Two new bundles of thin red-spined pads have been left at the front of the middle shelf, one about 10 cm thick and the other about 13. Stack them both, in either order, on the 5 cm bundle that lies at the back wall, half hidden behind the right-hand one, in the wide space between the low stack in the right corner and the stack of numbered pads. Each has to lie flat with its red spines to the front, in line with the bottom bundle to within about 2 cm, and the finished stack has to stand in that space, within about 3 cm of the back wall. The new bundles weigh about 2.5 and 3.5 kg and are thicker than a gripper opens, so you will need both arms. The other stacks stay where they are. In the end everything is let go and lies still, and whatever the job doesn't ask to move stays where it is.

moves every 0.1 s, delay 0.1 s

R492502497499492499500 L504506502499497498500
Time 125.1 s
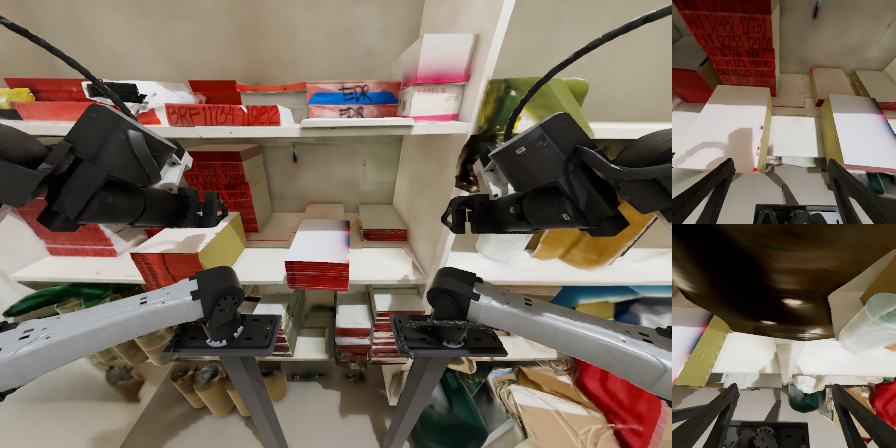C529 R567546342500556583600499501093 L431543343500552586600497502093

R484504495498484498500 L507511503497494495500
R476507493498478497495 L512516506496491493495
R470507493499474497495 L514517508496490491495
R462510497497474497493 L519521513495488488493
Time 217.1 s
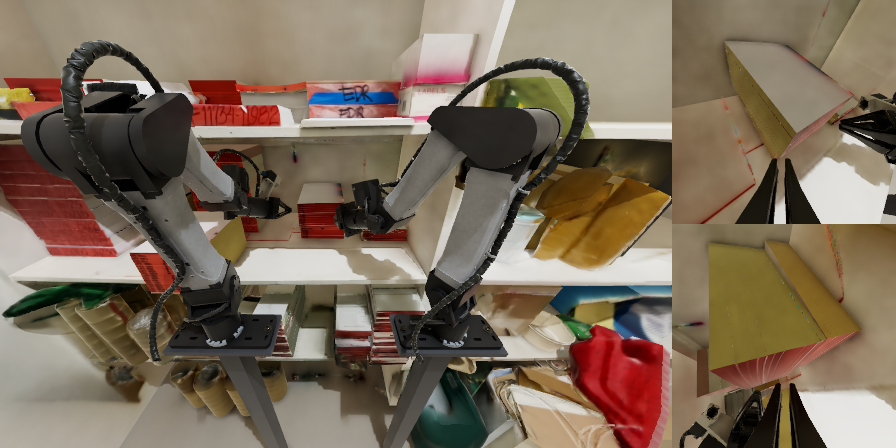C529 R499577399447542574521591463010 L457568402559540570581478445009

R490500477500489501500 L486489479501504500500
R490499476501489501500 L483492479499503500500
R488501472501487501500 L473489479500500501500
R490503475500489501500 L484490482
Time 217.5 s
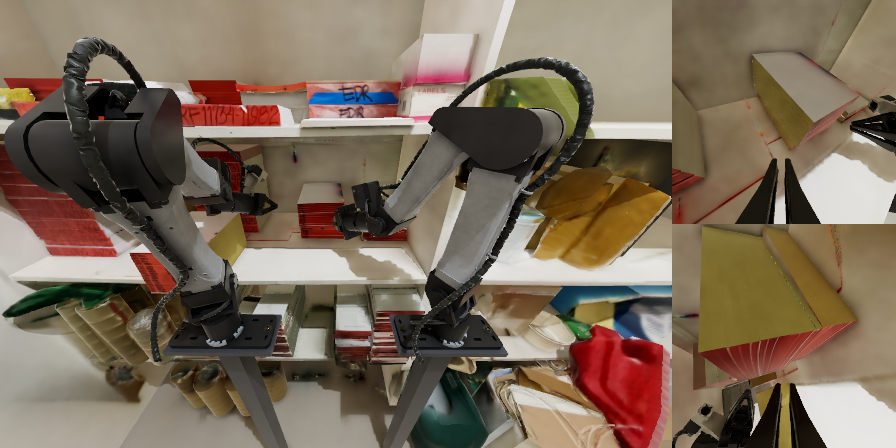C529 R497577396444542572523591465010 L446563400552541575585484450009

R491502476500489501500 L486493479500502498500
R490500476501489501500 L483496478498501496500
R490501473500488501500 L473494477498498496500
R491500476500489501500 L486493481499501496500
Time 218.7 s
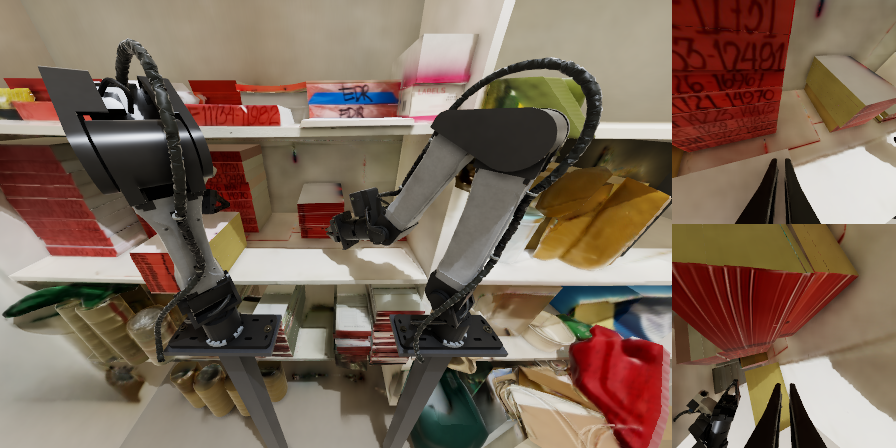C529 R492580386435544562530590469010 L411559390528546584596487475009

R492500476500489501500 L491500483499498491500
R492500475501488501500 L489500481499497491500
R492502472500487501500 L479498478498494491500
R494502474500489501500 L489498484500497491500
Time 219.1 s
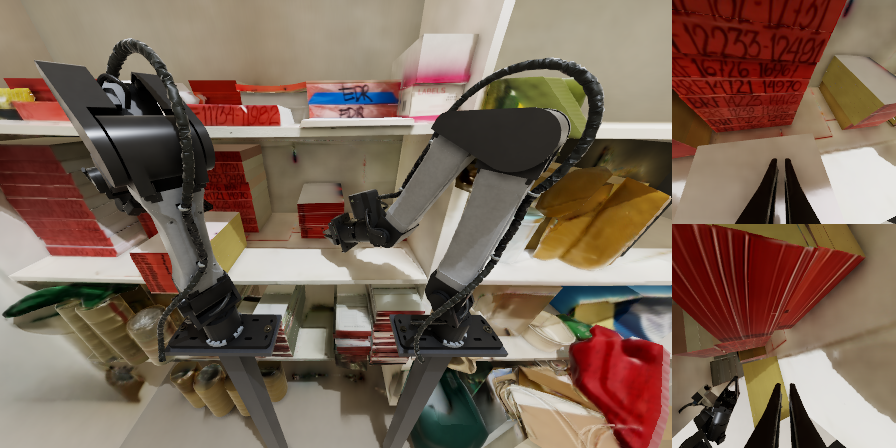C529 R491581383432544559533590471010 L401559385520548585598486485009

R494501474500489502500 L491498484499498492500
R493500474500488502500 L489500482498497492500
R492501472500487502500 L479499478497495493500
R493500475500489502500 L489500484498497493500
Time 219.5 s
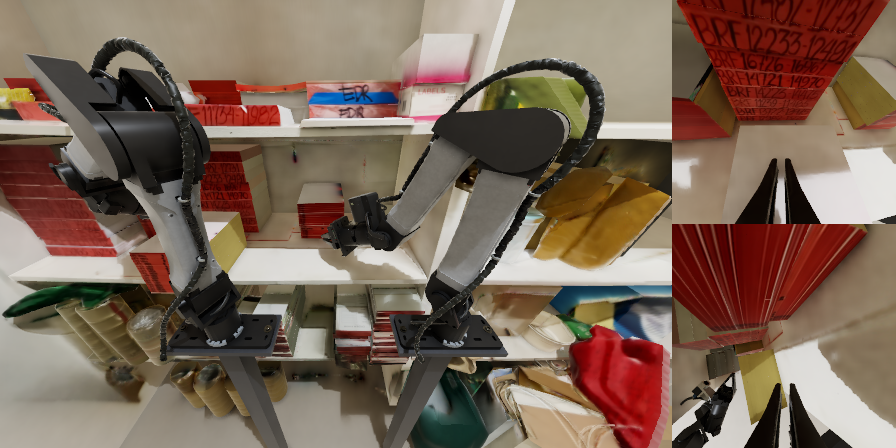C529 R489582379429544555535590472010 L389558380512551585599486494009

R493500473500488502500 L491503482496498493500
R494500472500488502500 L489505480494497493500
R493501470500487501500 L479504475493495494500
R494500474500488501500 L489505481495497494500
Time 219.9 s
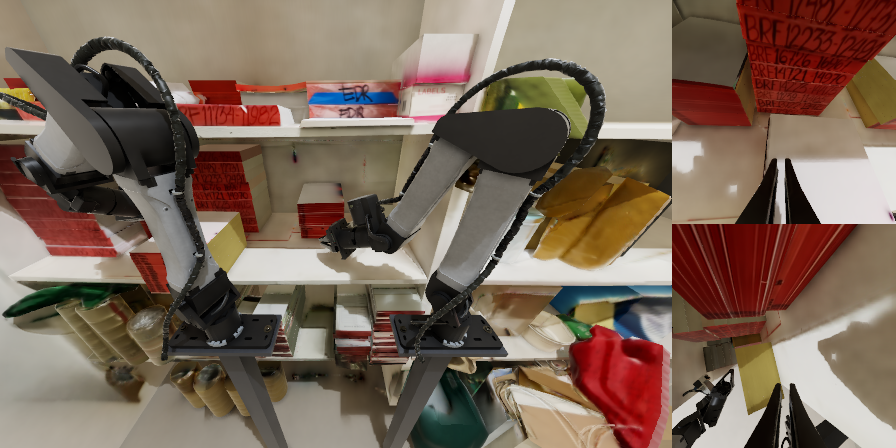C529 R488583375426544551536590475010 L379558374506556583599487502009

R494501473501488502500 L493510479493499492500
R495502471500487501500 L493513477491499491500
R494504467500486501500 L486516471489498490500
R495502472500488501500 L497513478492499490500
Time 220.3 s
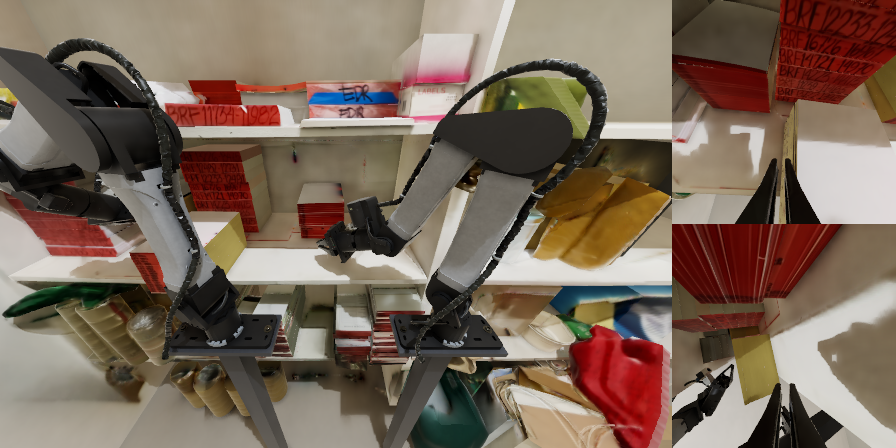C529 R486583372424545547538590477010 L370561368502563578599487507009

R495502471500487502500 L505519477491501487500
R495501469500486502500 L511525475489503484500
R495501470500487502500 L510525475489503484500
R495502469500487502500 L516527475489504481500
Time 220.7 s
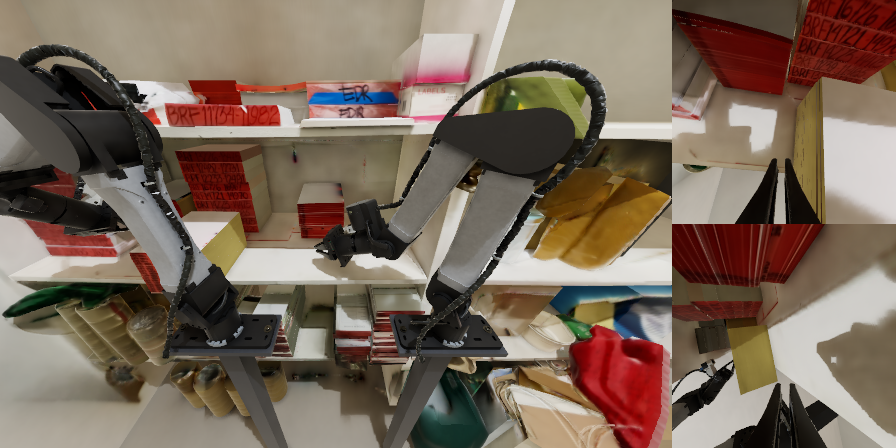C529 R485584367421545542540589480010 L365567361505572569598483510009

R496501472500488502500 L524524478490506481500
R497500473500488502500 L526521481491506481500
R498500477499489501500 L526515486494505483500
R499500477499490501500 L527511489496504483500
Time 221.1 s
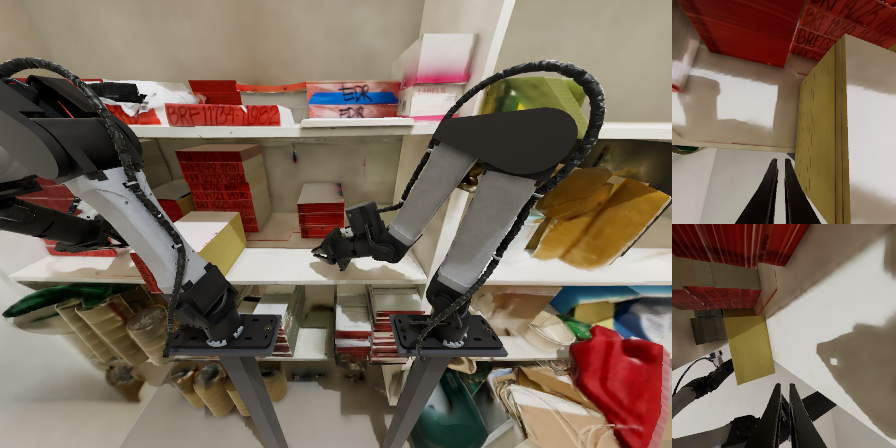C529 R484585364419544538541590483010 L365575355515579560597475508009

R499501477499490501500 L527507491497504484500
R499502477499491501500 L526507491498503484500
R501503478498491501500 L526506492499503484500
R501503479498492501500 L526505493499502484500
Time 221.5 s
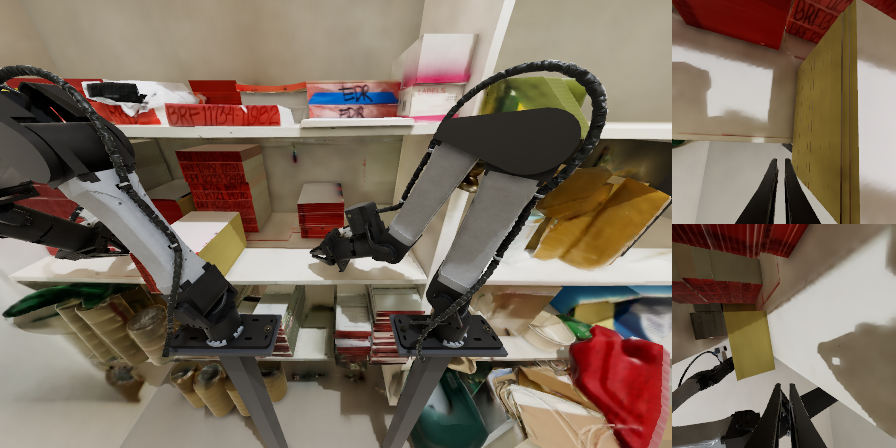C529 R483585362418544536541590484010 L367578352522581554595470506009

R501503480499492501500 L525503494499502485500
R501502480499492501500 L525502495500502485500
R501502480499492501500 L525502495500501485500
R501502481499492501500 L524500497501501486500
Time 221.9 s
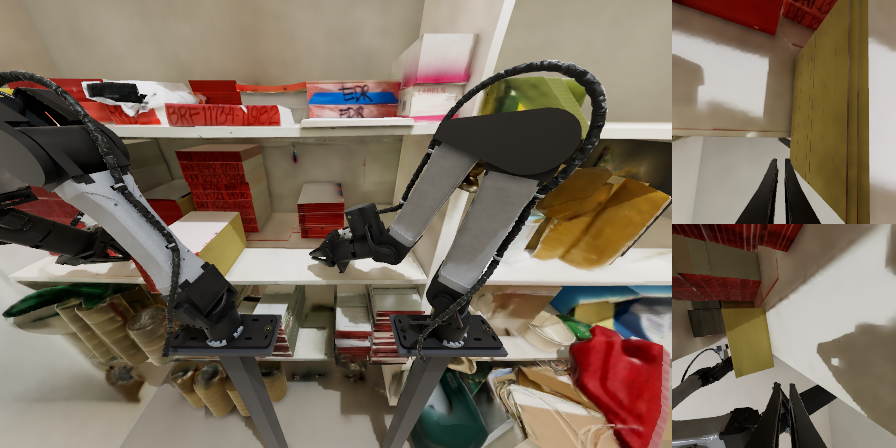C529 R483585361417544535542590485010 L368580350526582552594467505009

R501502482499492501500 L523498499502500487500
R502502482499493501500 L522496500502500488500
R502502483498493501500 L522495501503499489500
R502502483498493501500 L521495501503499489500
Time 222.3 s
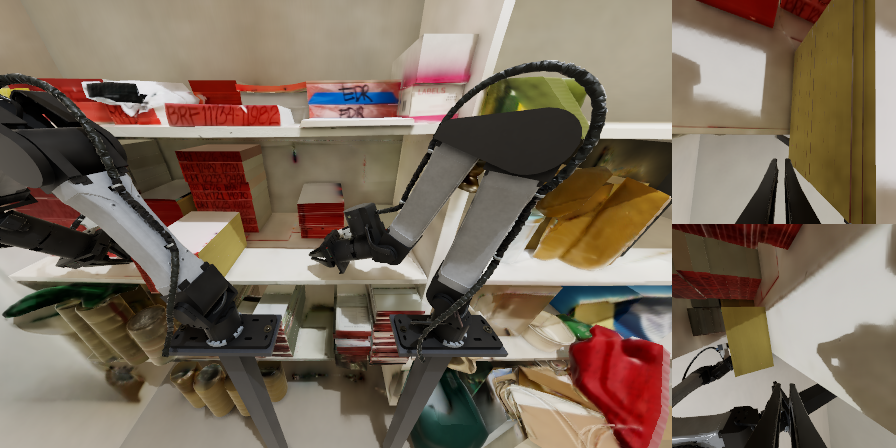C529 R483585360417545533542590485010 L368581349528582550594466505009

R501500486499494502500 L522495501503499488500
R500498491500496502500 L520495502503499489500
R499497495 L518496503503499490500
R499497499 L514497503502499493500
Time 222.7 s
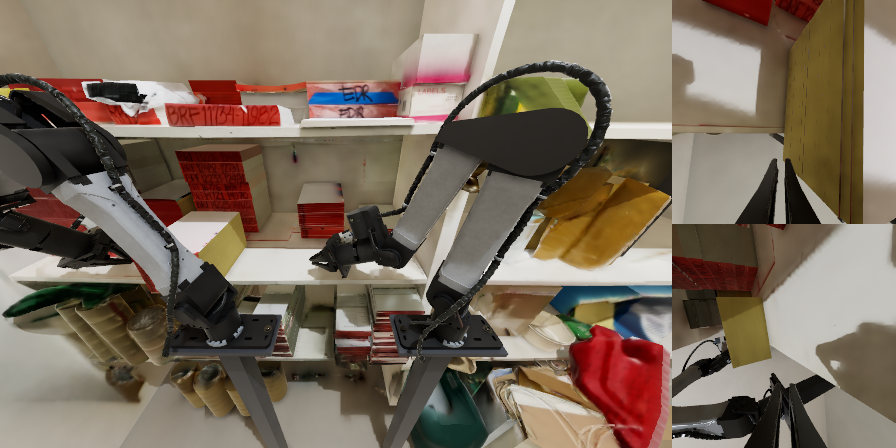C529 R483586357415544529542590486010 L371580349532580551592461504009

R499498500 L509499502502499495500
L504499501
hold
R501502501
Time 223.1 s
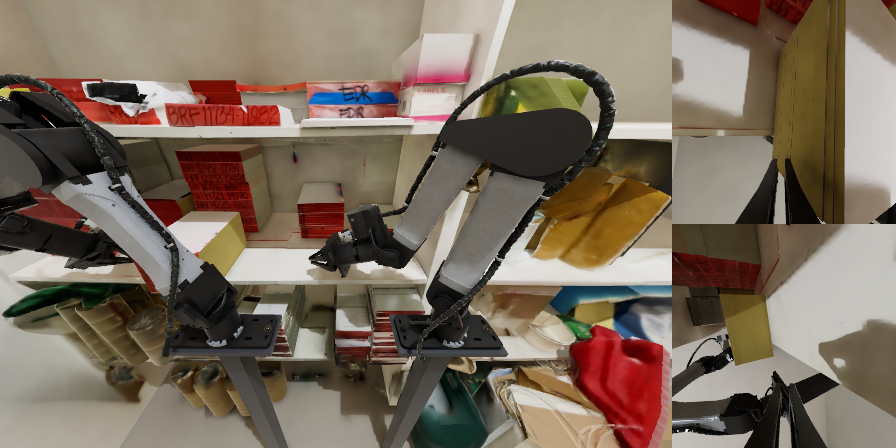C529 R483585357414543528541590487010 L374580350535577553590456504009

R501502501
R501502501
R501502501
R501502501
R501502500
R501502500
L507501500
L515501500
L532497497497501492500
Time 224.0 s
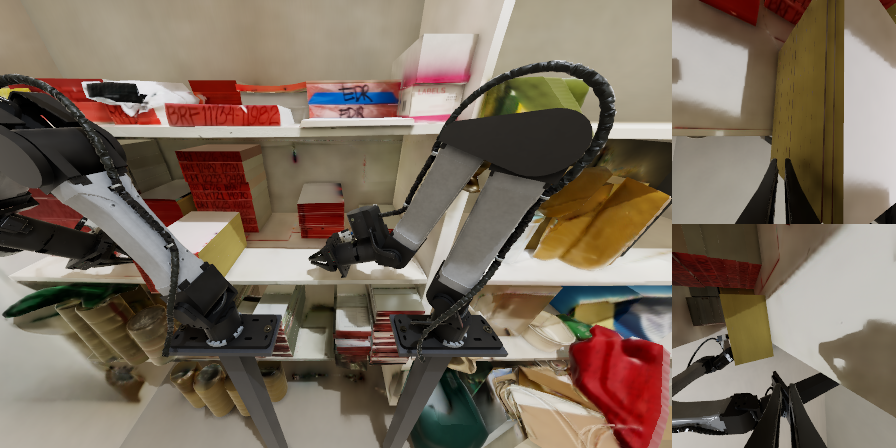C529 R483585356414543528541590487010 L377582349538576552588453505009

L542489494494502487500
L550484490491503482500
L560483485489504477500
L565482482488504476500
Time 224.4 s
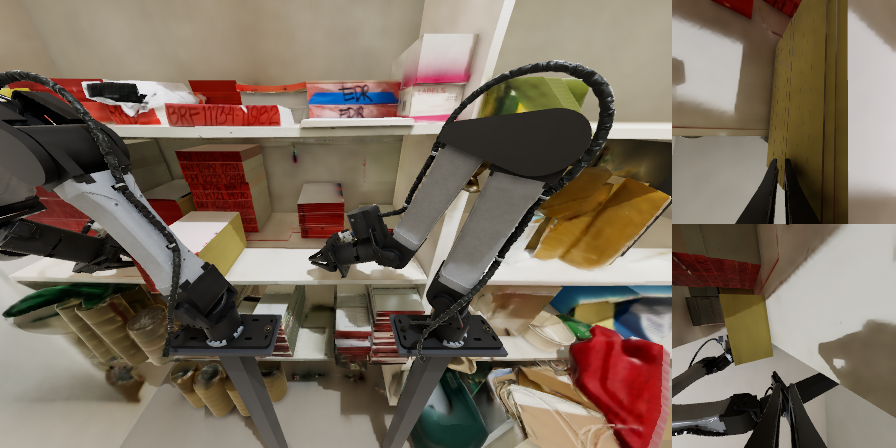C529 R483585356414543528541590487010 L377582349534577553590457505009

L569482479486504475500
L573482478485504475500
L576482478485504474500
L578482478485504474500
